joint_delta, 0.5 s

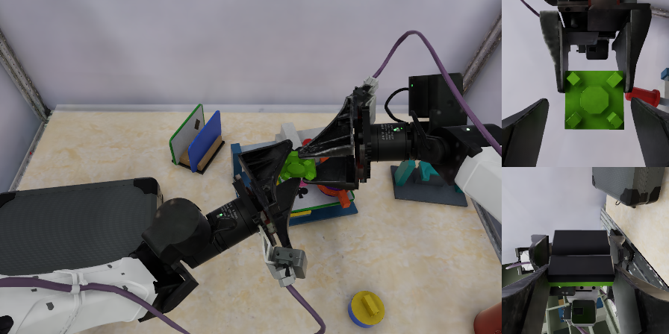R joints 8 92 78 -26 -67 49, 337 -96 299, 17 95 -25, -2 -25 -97, 56. L joints -48 95 46 62 16 79, 326 -67 298, 43 -88 22, -4 -26 -97, 82. Camera 8 5 719, 61 -2 -79, -1 -100 2

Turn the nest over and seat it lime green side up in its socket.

R500500500500500500459 L497502501491497502432
